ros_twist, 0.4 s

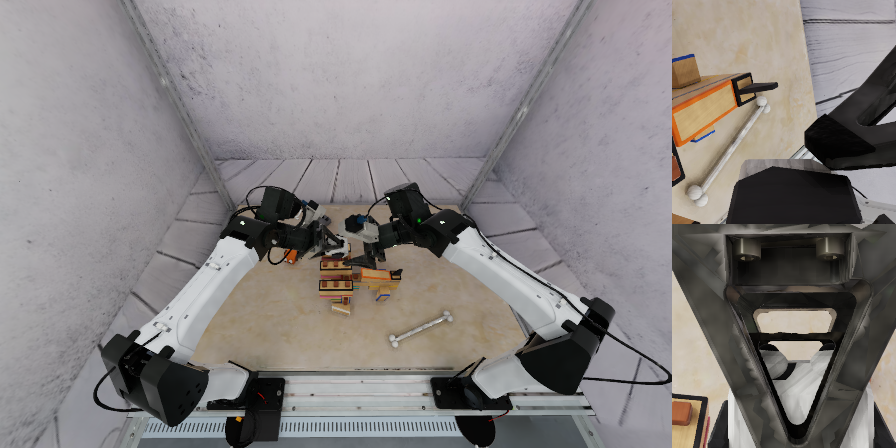R 282 34 316, 7 85 -53, 98 5 21, 84. L 287 62 312, 13 -86 -50, -17 -51 84, 32. Camera -43 62 784, 65 0 -76, 0 -100 0

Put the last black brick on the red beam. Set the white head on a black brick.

right_twist: {linear: {x: 0.004, y: 0.024, z: -0.017}, angular: {x: 0.01, y: 0.00, z: 0.00}}
right_gripper: {position: 0.084}
left_twist: {linear: {x: 0.000, y: 0.000, z: 0.000}, angular: {x: 0.00, y: 0.00, z: 0.00}}
left_gripper: {position: 0.000}
